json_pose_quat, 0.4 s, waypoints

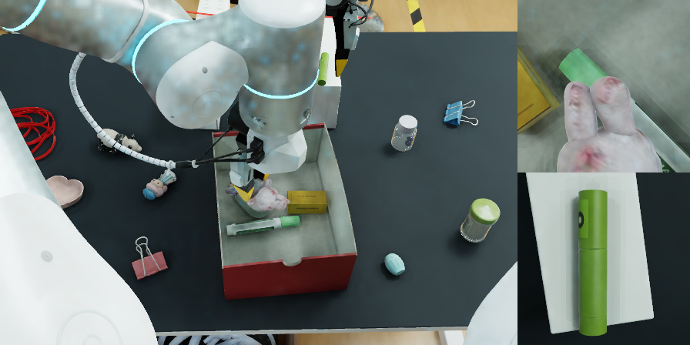R 862 -75 163, 0 0 -100, -15 -99 0, 44. L 678 43 61, 1 0 -100, -82 57 -1, 28. Camera 91 41 843, 62 -1 -78, 0 -100 1
{"right": {"position": [0.862, -0.075, 0.163], "rotation": [0.001, -0.997, 0.075, -0.001], "gripper": 0.044}, "left": {"position": [0.678, 0.043, 0.061], "rotation": [0.005, -0.463, 0.887, -0.001], "gripper": 0.028}}

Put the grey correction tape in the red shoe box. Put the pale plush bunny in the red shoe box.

{"right": {"position": [0.863, -0.076, 0.163], "rotation": [0.001, -0.997, 0.077, -0.003], "gripper": 0.043}, "left": {"position": [0.678, 0.045, 0.048], "rotation": [0.003, -0.467, 0.884, 0.000], "gripper": 0.044}}
